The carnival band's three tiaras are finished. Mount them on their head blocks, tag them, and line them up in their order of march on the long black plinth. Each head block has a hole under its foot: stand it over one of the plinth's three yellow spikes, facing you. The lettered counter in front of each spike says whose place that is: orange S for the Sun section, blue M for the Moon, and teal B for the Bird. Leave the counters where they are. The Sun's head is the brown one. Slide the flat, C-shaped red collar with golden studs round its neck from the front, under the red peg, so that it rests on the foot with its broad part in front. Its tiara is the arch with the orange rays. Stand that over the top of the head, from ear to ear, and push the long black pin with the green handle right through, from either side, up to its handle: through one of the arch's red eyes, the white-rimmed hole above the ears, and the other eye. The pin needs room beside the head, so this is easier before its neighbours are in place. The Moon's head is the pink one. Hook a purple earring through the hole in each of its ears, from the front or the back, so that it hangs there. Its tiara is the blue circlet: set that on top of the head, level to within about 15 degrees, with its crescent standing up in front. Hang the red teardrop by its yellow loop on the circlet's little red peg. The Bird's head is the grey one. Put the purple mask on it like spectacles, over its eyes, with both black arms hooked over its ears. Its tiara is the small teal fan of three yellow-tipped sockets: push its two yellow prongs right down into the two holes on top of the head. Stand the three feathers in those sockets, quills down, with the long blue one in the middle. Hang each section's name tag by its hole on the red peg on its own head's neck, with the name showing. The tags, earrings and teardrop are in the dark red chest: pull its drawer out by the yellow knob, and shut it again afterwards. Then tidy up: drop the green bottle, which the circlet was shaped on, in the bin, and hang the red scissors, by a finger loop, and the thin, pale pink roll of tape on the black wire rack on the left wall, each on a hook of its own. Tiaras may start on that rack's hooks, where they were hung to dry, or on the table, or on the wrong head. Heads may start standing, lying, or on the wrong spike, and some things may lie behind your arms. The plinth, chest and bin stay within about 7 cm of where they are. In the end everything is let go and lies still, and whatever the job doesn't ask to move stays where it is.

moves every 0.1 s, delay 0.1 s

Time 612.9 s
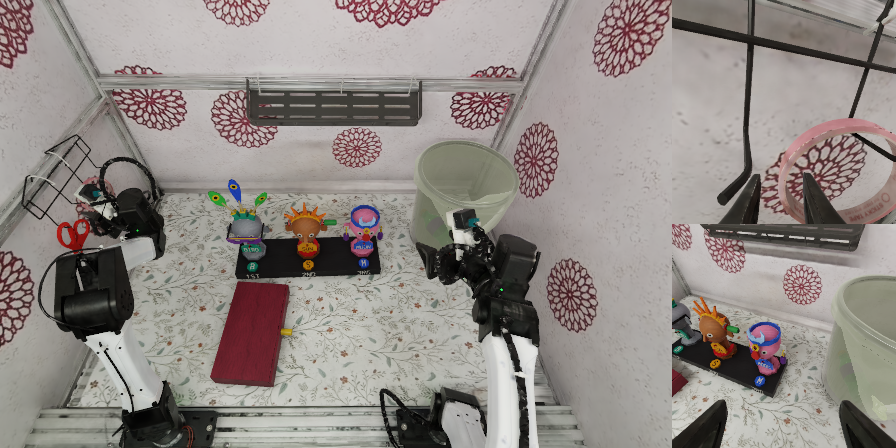C551 R555645357462534586592502540081 L343664393404500527527484595030

L500497500
L500498500
L500497500
L500497500
L500498500
L500497500
L500497500
L500497500
L500497500
L500497500
L500497500
L500497500
L500497500
L507498498
L512498497
L516498496
L514498496
L514497495
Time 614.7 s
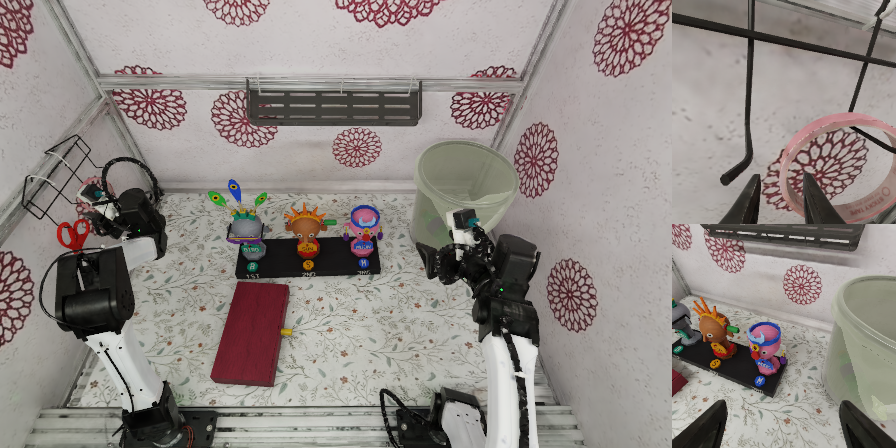C551 R555645357462534586592502540081 L345665393404501526526485595030

L512494493
L513493493
L514493493
L514493494503501500500
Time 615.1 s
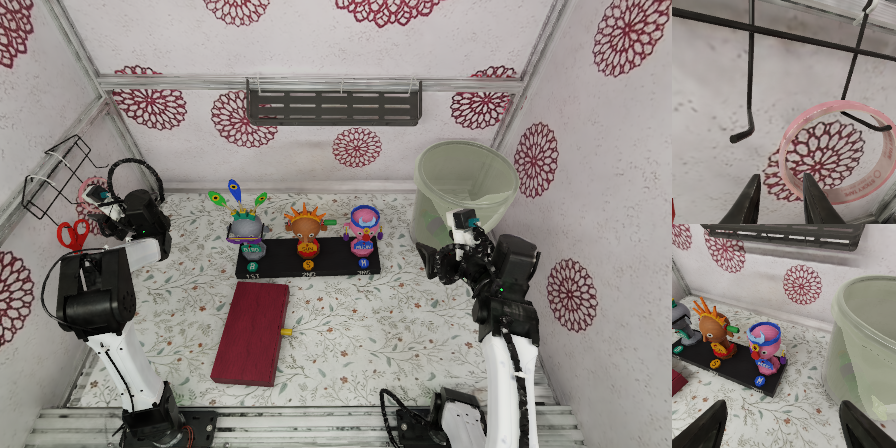C551 R555645357462534586592502540081 L348665392403501526526485596030

L512494494
L509494494
L506496495
L505497496
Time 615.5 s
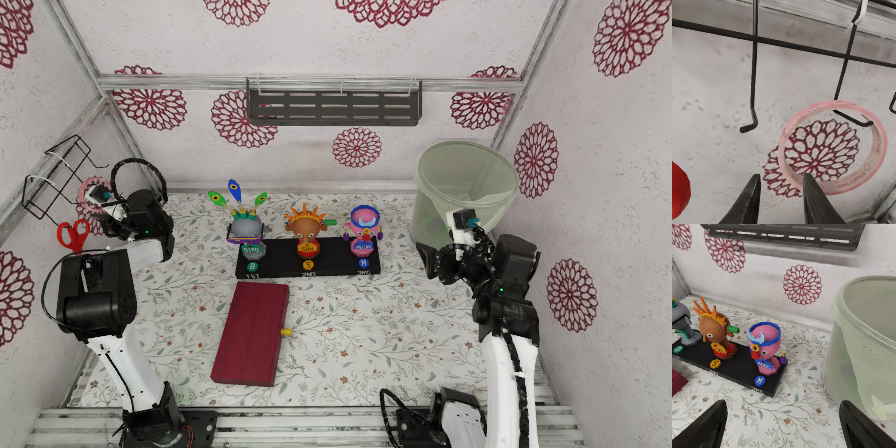C551 R555645357462534586592502540081 L350664392404501526526485595030

L505497496
L505497497
L504496497
L503496499
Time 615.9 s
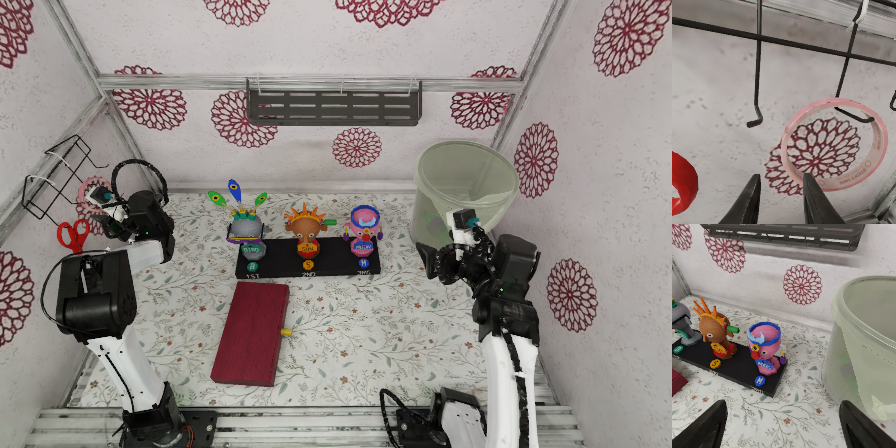C551 R555645357462534586592502540081 L350664391404501527526485595030

L501498499
hold
hold
hold
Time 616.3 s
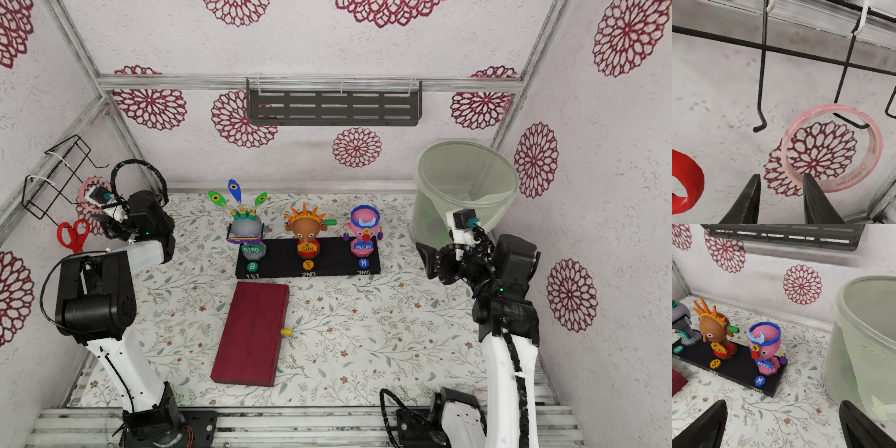C551 R555645357462534586592502540081 L351663391404500527526483595030

hold
hold
hold
hold
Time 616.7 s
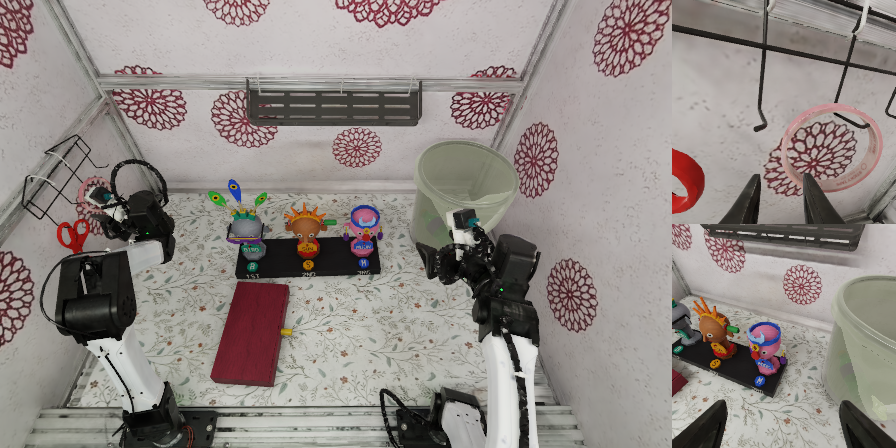C551 R555645357462534586592502540081 L351663391404500527526483595030

hold
hold
hold
hold
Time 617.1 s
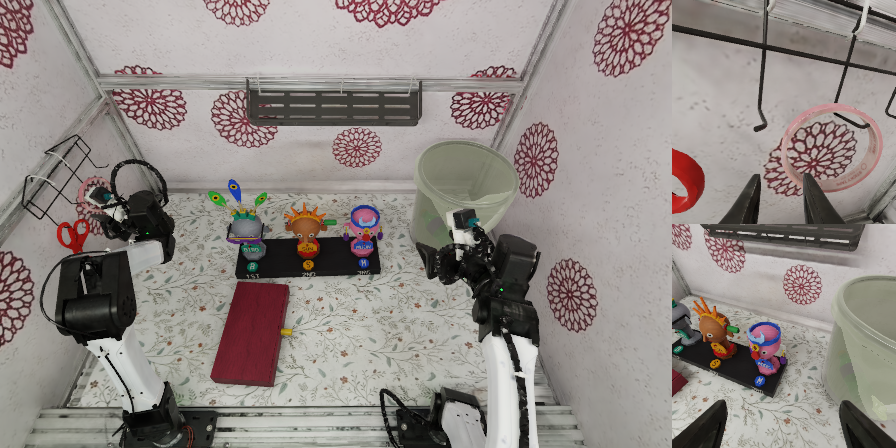C551 R555645357462534586592502540081 L351663391404500527526483595030

hold
hold
hold
hold
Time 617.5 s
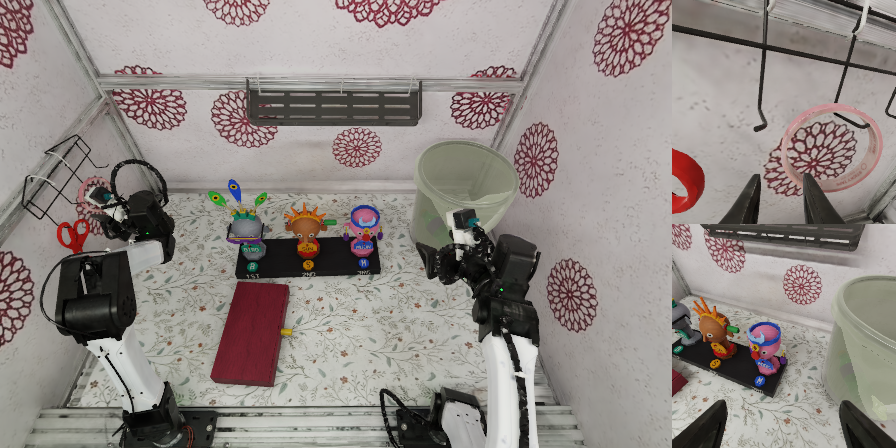C551 R555645357462534586592502540081 L351663391404500527526483595030

done
